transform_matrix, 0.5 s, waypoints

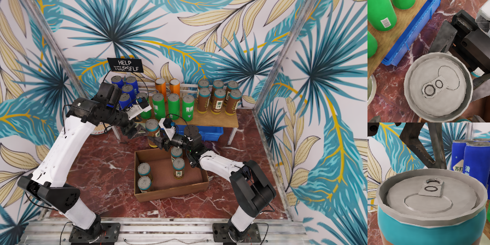R 342 62 274, 34 94 0, 94 -34 -2, 56. L 336 99 331, 29 -58 -76, -88 -47 2, 75. Camera -98 -59 896, 63 -2 -78, 0 -100 2
right matrix: 0.014 0.940 0.341 0.342 -0.009 -0.341 0.940 0.062 1.000 -0.016 0.004 0.274; gripper: 0.056
left matrix: 0.370 -0.882 0.293 0.336 -0.661 -0.471 -0.584 0.099 0.653 0.023 -0.757 0.331; gripper: 0.075

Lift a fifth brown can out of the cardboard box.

right matrix: 0.025 0.669 0.743 0.402 0.002 -0.743 0.669 -0.110 1.000 -0.015 -0.020 0.306; gripper: 0.044
left matrix: 0.602 -0.602 0.524 0.277 -0.452 -0.798 -0.398 -0.004 0.658 0.002 -0.753 0.253; gripper: 0.082
